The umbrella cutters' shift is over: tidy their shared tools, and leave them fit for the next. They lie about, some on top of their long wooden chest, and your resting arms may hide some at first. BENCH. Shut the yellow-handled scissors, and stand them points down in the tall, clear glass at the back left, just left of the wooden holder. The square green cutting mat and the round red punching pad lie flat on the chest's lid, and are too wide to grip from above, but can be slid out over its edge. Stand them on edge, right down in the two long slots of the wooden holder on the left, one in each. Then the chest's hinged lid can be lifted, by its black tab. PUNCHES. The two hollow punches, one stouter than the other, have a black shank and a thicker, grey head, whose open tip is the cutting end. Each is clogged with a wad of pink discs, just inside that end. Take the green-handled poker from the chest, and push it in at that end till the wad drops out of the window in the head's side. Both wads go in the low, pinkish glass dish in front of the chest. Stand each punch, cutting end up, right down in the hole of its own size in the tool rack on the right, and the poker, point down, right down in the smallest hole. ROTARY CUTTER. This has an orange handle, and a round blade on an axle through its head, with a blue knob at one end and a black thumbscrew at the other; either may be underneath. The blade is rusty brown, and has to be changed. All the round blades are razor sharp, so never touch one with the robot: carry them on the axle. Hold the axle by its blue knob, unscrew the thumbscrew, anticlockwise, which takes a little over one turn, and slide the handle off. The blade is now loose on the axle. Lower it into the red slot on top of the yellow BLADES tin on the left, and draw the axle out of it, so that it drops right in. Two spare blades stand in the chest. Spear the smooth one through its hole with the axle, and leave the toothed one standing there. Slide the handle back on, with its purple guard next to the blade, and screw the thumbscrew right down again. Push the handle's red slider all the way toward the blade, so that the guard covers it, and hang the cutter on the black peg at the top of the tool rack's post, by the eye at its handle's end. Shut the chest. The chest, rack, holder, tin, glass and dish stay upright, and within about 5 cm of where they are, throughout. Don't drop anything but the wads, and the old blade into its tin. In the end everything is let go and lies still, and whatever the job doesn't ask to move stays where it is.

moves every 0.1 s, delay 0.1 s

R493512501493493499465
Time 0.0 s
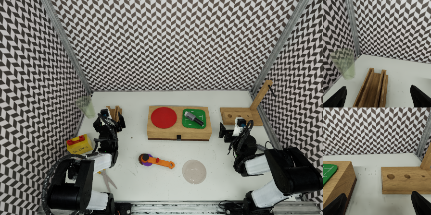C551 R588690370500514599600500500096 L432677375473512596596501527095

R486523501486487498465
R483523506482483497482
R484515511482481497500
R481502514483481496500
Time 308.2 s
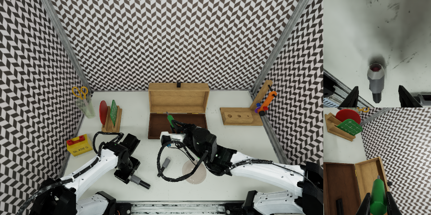C551 R510655347443519580522410537022 L463711309510599496547499588060

L504517505503498498500
L505515506503499498500
L504515505
L504513504501500499500
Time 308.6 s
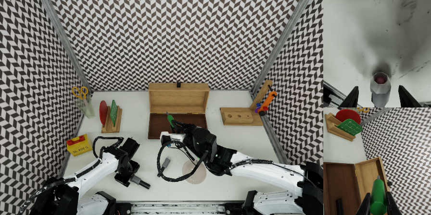C551 R510655347443519580522410537022 L462717308510599496545499589060

L504510503
L504505504
L504503504
L503502504
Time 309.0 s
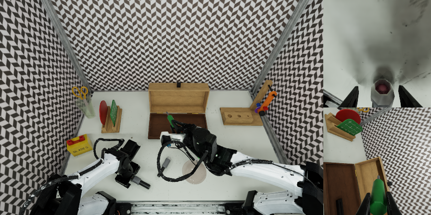C551 R510655347443519580522410537022 L462719308510599496545499589060

L503501504
L503501504
L503501503
L503501503
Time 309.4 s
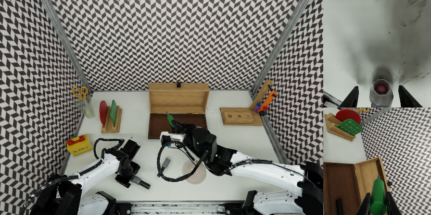C551 R510655347443519580522410537022 L463719308510599497545498589060

L502501502
hold
hold
hold
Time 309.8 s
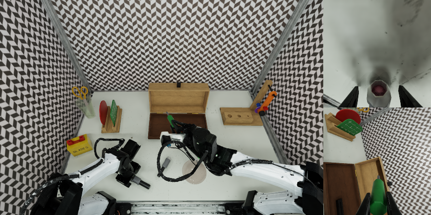C551 R510655347443519580522410537022 L463719309510599497545498589060

hold
hold
L501500499499500500460
L501500499499500500460
L501499500499500500460
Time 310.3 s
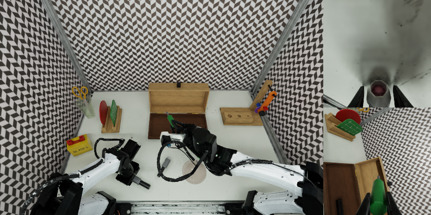C551 R510655347443519580522410537022 L463720309510599497545498589031

L501499500500500500470
L501499500500500500470
L501499500500500500470
hold
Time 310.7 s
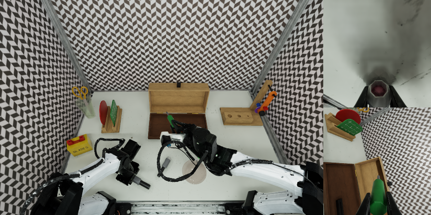C551 R510655347443519580522410537022 L463720309510599497545498589031

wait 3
R502512497492500499490 L497496495497500501490
R504524495484501497490 L494492490495499503490
R509524493475502497490 L495484494498500503490
R512520492470504499490 L498476501502500502490
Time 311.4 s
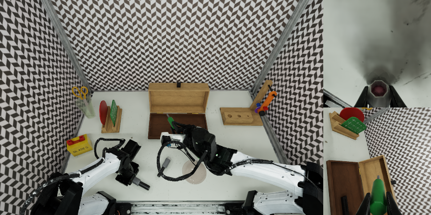C551 R511659346444528578520413546022 L462718307508599493545503589031

R520511489466507501490 L507469511511503501490
R526508486463509502490 L512464518518506500490
R533508479460511501490 L521464519525513500490
R538509472458512500490 L527465519530517499490
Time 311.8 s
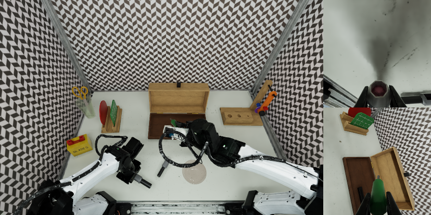C551 R515656345447545572527429564022 L466710309509600503551492586031

R542510462456512498490 L533466518533521499490
R545511454455512497490 L537465521536522498490
R546509445455510496490 L541463524538523497490
R546507438454509495490 L544460525539523496490
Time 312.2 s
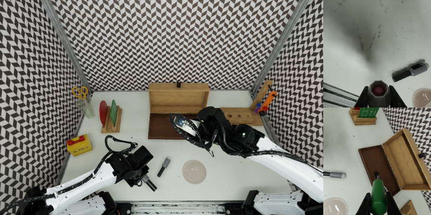C551 R527650337453569555539460583022 L478702309515595529574470560031

R543502435457508495490 L545459525540524497490
R540498435459507496490 L547457524540525497490
R534499443465506496490 L548456522540526498490
R530500452469505496490 L548455520540527498490
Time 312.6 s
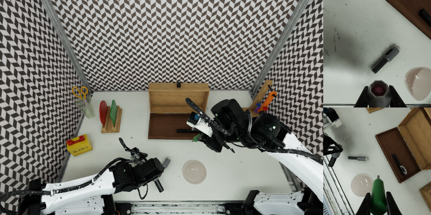C551 R536644323455581537545486588022 L489695311525584548586458528031

R522504464476504496490 L548456518540527499490
R515505473482503496490 L548456516540527499490
R508510482486501496490 L546458514540527499490
R505510488490501496490 L545459512540527499490
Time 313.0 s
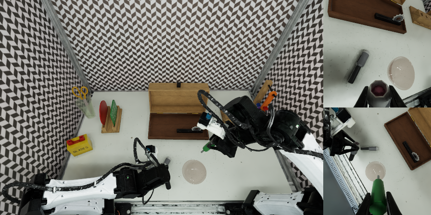C551 R542640314455586525549500587022 L503687312542567561589457486031

R502511493492500497490 L544457511540527499490
R501510495493500497490 L544455509540527498490
R500509496494499497490 L545452506540528496490
R501509496494500497490 L547450502539530494490
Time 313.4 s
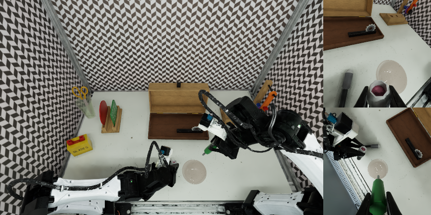C551 R543641313456587522550503587022 L516681313560548564580476444031

R500508497495500497490 L548454500536531492490
R501505498497500498490 L548458499535531491490
R499502500499500500490 L546469501531529491490
R498500502501500501490 L545477501527527490490
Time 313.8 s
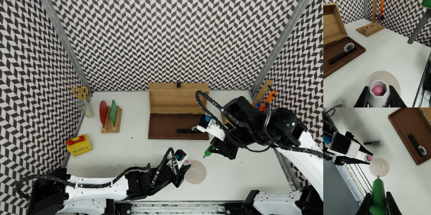C551 R543643312458589518550506587022 L527678312575536555561494421031

R496504504502500502490 L538485503522522489490
R495507505503500502490 L532489505518518488490
R495516505502500502490 L522490504514512487490
R496520504503500503490 L515491504512508487490
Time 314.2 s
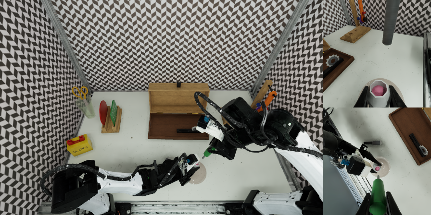C551 R542646313458589517550506587022 L538687314585533542542507409031

R497524503503500503490 L508495503509504488490
R496524502503499503490 L504499504508502489490
R495521503503499503490 L502498506506501490490
R494520504503500502490 L501495506506500491490
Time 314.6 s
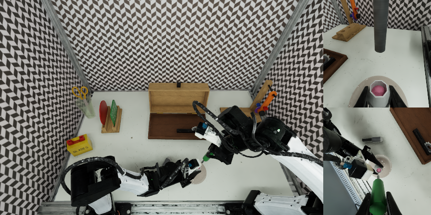C551 R543654312459590516550507586022 L540695313586533539538509408031

R494517503503499502490 L501486507506500490490
R495514502503499502490 L500486506505500492490
R496509502503499502490 L499486506504500493490
R497506501503499502490 L499487506504499493490
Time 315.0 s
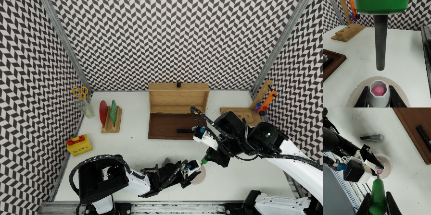C551 R542661312460590516550507586022 L540697313587531538538509408031

R497503501503499502490 L499487505504499493490
R498501500 L498487505504499494490
R498500500 L498487505504499494490
R498499500 L499487505504499494490
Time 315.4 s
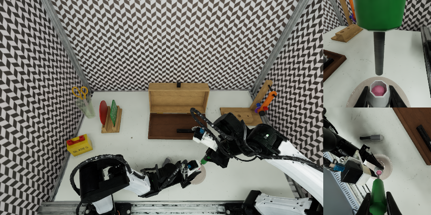C551 R542662312459590516550507586022 L540696313587529539538509408031

L500487504504499495490
L502487503503500495490
L502489502502500496490
L502492502501500497490
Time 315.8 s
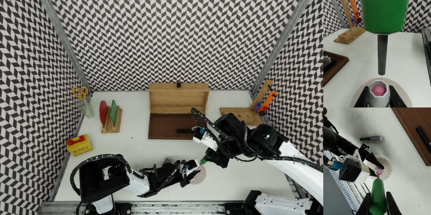C551 R542662312458589517550507587022 L539695314588527540538511408031

L501494500
L501496500
L501498500
L501498499
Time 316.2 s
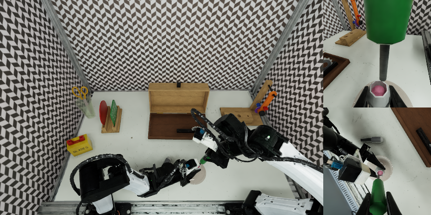C551 R542662312458589518549506587022 L540694314588525540538510408031

L501498500
L501498500
L501498500
L501498500
L501498500
L501498500
L500498500
L500498500
R500501501 L501498500
R500502502
R500503503
R500505503
R500505504
R500505503
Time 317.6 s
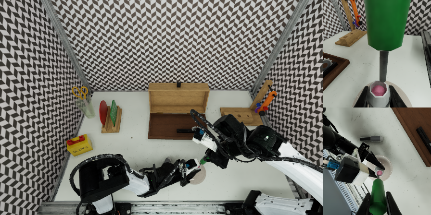C551 R542663312458589517549506587022 L540694314588524540539510408031

R500503503500501501490
R501502503
R501500503
R501499503
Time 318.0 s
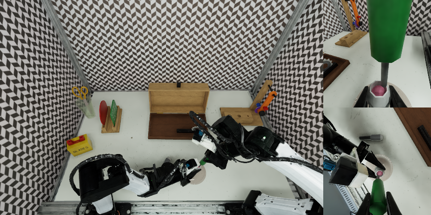C551 R542665312459590517549506587022 L540693314588524540539510408031

R500499503
R500499503
R500499502
hold
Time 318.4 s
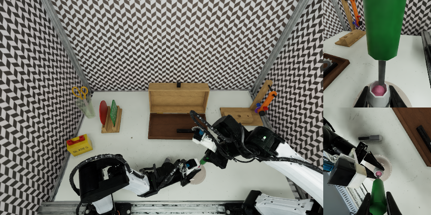C551 R542665313459589518550506586022 L540693314588525540539510408031

hold
hold
hold
hold
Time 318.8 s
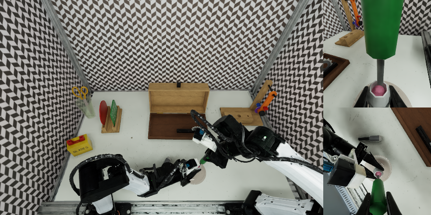C551 R542665313458589518550506586022 L540693314588525540539510408031

hold
R499500500
R498501501
R498503501501500500490
R497505500
R497506500
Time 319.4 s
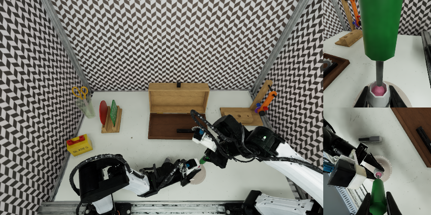C551 R542665313458589518550506587022 L540693314588525540539510408031

R498505501
R497506502
R496507502502500501490
R496509502
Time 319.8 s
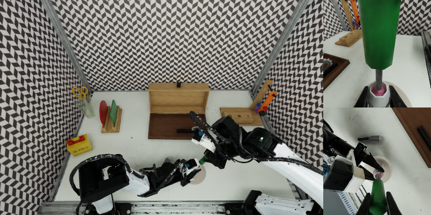C551 R541668314458589518550506587022 L540693314588525540539510408031

R496510502
R496507501
R496507501
R497508500500500499490 L500497501
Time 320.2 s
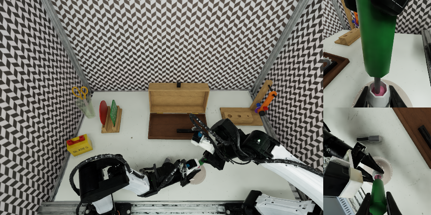C551 R541670314457588519550506587022 L540695314588526540538511408031

R497510499 L500496501
R498509499 L501495500
R498511498 L501493500501500497490
R499512498499500498490 L502492501502500496490
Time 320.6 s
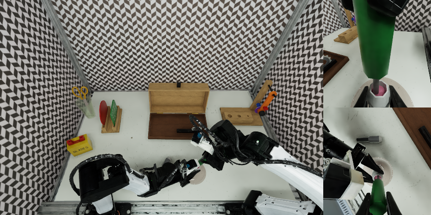C551 R540671314456588519549506587022 L539696314587528540538511408031

R499511498498500497490 L502492500502500496490
R500508498498500497490 L501494500
R499504499 L499504499
R499503499 L498510499499500504490
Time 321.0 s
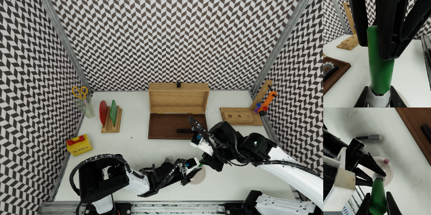C551 R541673314457588518549506587022 L540691315589520541539510409031

R499503499 L498511499498500505490
R499503499 L497511499498500505490
R499503499 L497511500498500504490
L498509499499500503490
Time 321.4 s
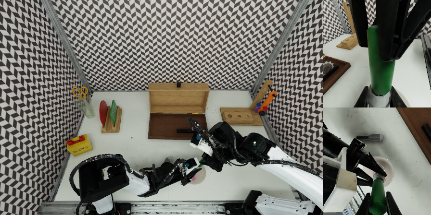C551 R540674313457589517549506587022 L540692315589522541539510409031

L499506499
L499505499
L499505500
L499504500
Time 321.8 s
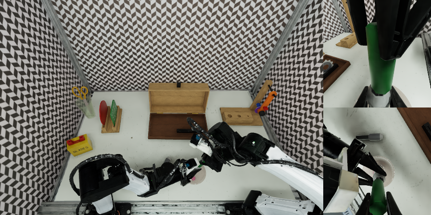C551 R540674313458589517549506587022 L540692314589523540539511409031

L499503500
L499503500
L499503499
L499503499
L499503500
L499503500
L499502500
hold
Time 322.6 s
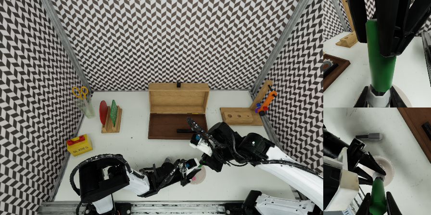C551 R540674313458589517549506587022 L540693314588524540539511409031

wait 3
R502498499
R505497497499500499490
R505491497
R505485498
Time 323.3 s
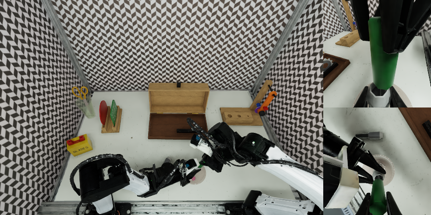C551 R541674313459590517549506587022 L540693314589524540538510408031

R506480498499500499490
R507480497
R506479499
R506477499500500500490
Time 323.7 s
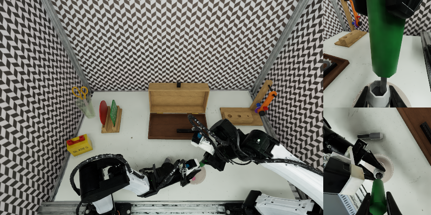C551 R542668312460590517549506587022 L540693314589524539538510408031

R504478501501500501490
R503480502
R502487502
R502493502
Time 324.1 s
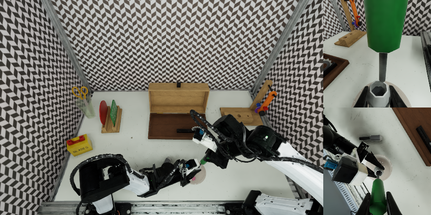C551 R542663313459590517549506587022 L540693314589524539538510408031

R502497502
R502497502
R501496502
R501496502
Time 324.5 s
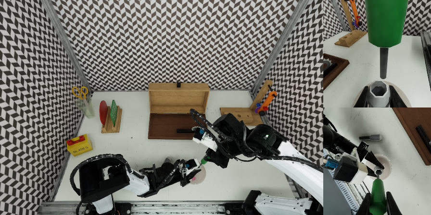C551 R542662313460590517550506587022 L540693314589524540538510408031

R500496502
R499497501
R499498500
hold
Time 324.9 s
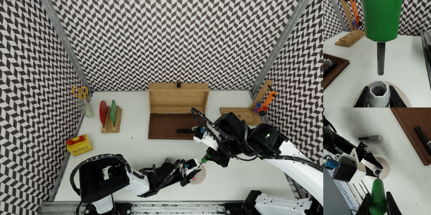C551 R543662313459590518550506587022 L540693314589524540538510408031

hold
hold
hold
R506499505502505501490 L499503499499500503490
R512498511505510502490 L497506498498500506490
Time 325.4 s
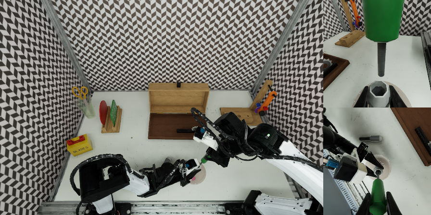C551 R543661313459589517550506587022 L540693314589524540538510408031

R526498517508518504490 L497500498497500507490
R538500521510524505490 L497490498497500506490
R552502526512531505490 L500473498499501503490
R559501531514534506490 L503461499
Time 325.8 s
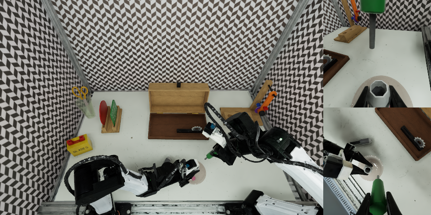C551 R553660318459585533567503575022 L538693314587530539538511408031

R563501534515537506490 L508454497500504498490
R565501535515538506490 L511452494500508497490
R562502532514536505490 L522459493499514496490
R560503530513535504490 L532463493498520496490
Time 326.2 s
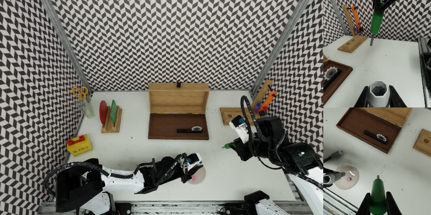C551 R573660326472578556589499545022 L541679314589524538536510407031

R548504524510528504490 L544474502497526495490
R539504520508522503490 L551487510497530496490
R524504514506514503490 L552506519496533497490
R515502510505509502490 L549511522497536496490
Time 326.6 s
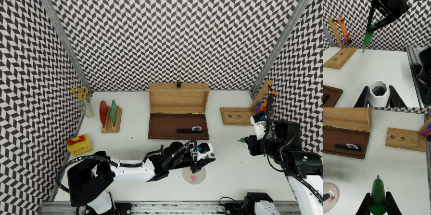C551 R590662332491572568599499515022 L554673319596520519518506402031

R506501507504505502490 L540514529498535493490
R503501506503503501490 L531515534499534491490
R501502505503502501490 L519518534500529491490
R501502504 L511521532501525492490
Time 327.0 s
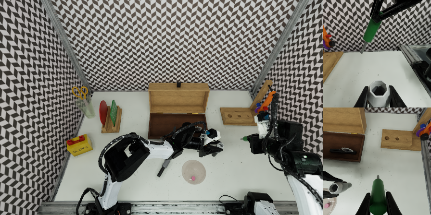C551 R592662333493571570599500510022 L568684337598516490490500401031

R501502503 L504520521501519493490
R501503503 L502518513502515494490
R501502503 L501515503502511496490
R501501502 L501512499502508497490
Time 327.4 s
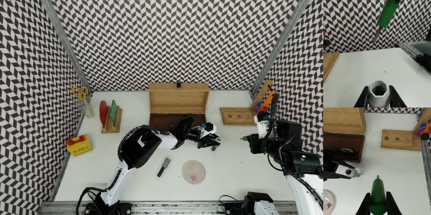C551 R592663334493571570600501509022 L569693344597512478478500402031

R500499502 L500508497501506498490
R500499501 L500507499501505498490
L500506500500504499490
L500507500500504499490
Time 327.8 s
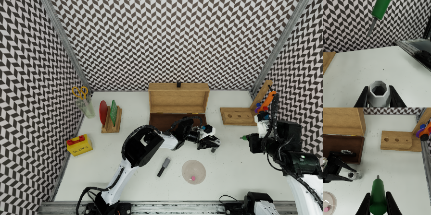C551 R592662335493570571600501508022 L569696343596511476475501403031

L500505501500503500490
L500502501
L500502501
L500502501
